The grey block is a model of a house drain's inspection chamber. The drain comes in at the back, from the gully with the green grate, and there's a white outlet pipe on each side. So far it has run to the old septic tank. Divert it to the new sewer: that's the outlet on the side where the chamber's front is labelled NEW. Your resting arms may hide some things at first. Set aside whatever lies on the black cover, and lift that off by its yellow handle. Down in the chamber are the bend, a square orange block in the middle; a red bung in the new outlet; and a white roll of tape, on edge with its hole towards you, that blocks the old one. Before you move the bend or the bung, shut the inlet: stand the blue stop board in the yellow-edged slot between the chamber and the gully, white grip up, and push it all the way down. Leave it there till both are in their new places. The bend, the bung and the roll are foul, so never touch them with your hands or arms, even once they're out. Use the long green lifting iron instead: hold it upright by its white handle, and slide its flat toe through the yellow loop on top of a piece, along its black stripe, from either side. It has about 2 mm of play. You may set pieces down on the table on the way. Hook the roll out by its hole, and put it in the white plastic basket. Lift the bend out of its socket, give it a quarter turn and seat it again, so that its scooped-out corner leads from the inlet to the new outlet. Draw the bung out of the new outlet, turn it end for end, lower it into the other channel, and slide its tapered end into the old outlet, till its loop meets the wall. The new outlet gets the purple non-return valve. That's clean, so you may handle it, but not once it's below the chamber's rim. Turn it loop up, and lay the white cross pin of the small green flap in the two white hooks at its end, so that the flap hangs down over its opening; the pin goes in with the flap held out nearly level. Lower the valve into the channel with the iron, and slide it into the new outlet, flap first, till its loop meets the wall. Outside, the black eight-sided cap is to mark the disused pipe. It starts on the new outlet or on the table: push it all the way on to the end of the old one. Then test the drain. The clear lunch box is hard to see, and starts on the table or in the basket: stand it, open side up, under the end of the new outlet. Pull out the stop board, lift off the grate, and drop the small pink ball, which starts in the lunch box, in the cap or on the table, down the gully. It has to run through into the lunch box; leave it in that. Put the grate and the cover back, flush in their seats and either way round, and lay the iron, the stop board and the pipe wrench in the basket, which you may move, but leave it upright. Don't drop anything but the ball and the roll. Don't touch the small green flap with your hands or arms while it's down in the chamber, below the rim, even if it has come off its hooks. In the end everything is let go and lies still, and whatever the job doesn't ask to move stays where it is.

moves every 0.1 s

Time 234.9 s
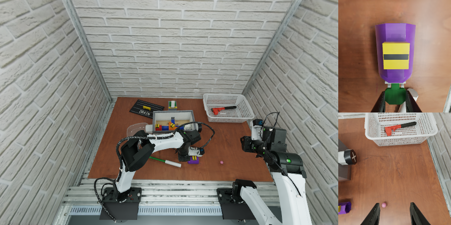C550 R601653335507570571600500490043 L529707330516599496500496400028

L500502499500500500514
L500502499500500500511
L500500500500500500506
L500492500
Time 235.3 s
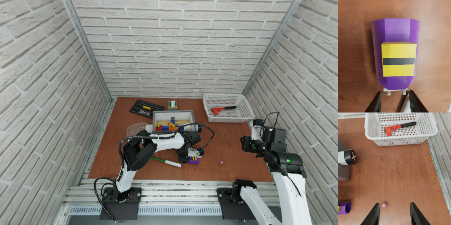C550 R601653335507570571600500490043 L529710329514599495500495400039

L501490501
L501490500
L501490501
L501491501
L501491501
L501493500
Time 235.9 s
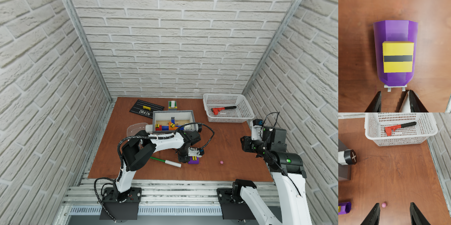C550 R601653335507570571600500490043 L529708329515599496500496400039

L497483499
L493472498
L490462498
L490458499
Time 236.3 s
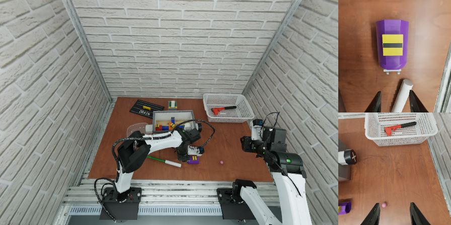C550 R601653335507570571600500490043 L528700329516599497500497400039

L482471497499502501500
L473487495497504504500
L470500496498508503500
L471507497499511501500
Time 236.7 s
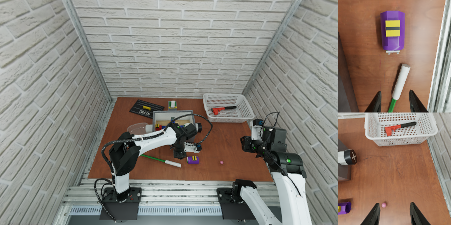C550 R601653335507570571600500490043 L521693329516599497497497400039

L471510496499513500511
L474508497499514498511
L476508496500514497507
L476509495500515497500
